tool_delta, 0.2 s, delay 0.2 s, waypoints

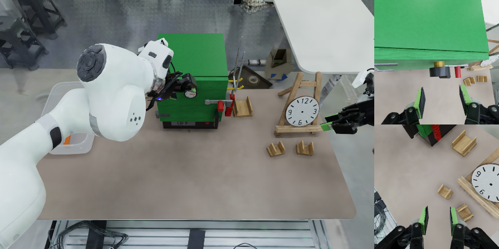R 422 605 406, -51 81 30, 66 14 74, 39. L -16 542 478, 44 76 48, 87 -50 0, 60. Camera 867, -1 83 56, 100 1 0

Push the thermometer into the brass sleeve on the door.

R500500500500500500501 L493501490500500501499
